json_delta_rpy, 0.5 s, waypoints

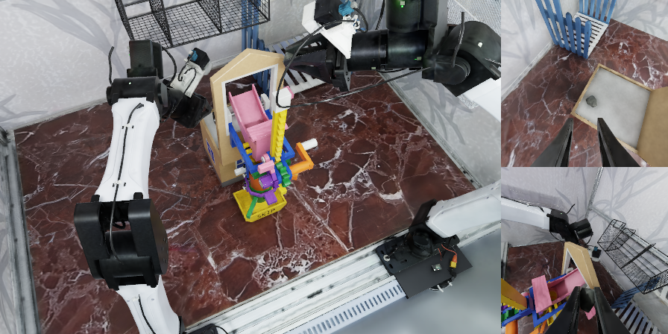R 284 -65 443, 58 75 -32, 81 -50 30, 21. L 432 68 225, 32 -61 -73, -87 -49 3, 34. Camera -105 181 857, 47 -21 -86, -40 -92 0

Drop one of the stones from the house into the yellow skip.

{"right": {"position": {"x": -19.9, "y": 26.3, "z": -45.6}, "rotation": {"roll": -4.8, "pitch": 20.1, "yaw": -0.5}, "grip": 0.20}, "left": {"position": {"x": -5.7, "y": -17.5, "z": -16.8}, "rotation": {"roll": 3.8, "pitch": 0.2, "yaw": -15.1}, "grip": 0.38}}
